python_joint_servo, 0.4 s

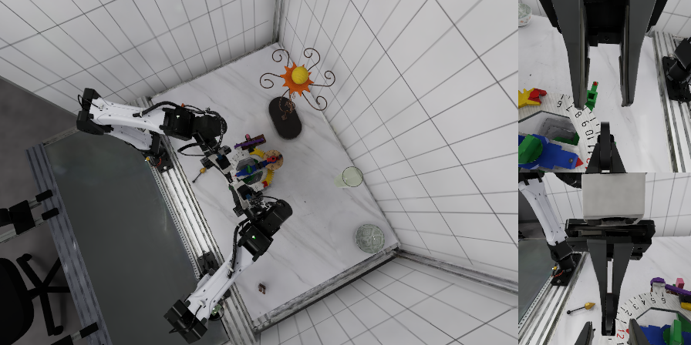R joints 20 87 71 -34 -73 -43, 262 -37 265, -17 96 -22, 98 15 -12, 29. L joints -32 81 67 -32 44 27, 252 9 237, 5 -85 -52, -98 -13 12, 7. Camera 297 -149 976, 8 16 -98, 89 -45 0
right.servo_j([0.357, 1.523, 1.235, -0.587, -1.279, -0.747])
right.gripper.move(0.029)
left.servo_j([-0.554, 1.408, 1.177, -0.567, 0.771, 0.478])
left.gripper.move(0.007)

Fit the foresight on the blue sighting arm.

right.servo_j([0.400, 1.511, 1.184, -0.426, -1.229, -0.619])
left.gripper.move(0.000)
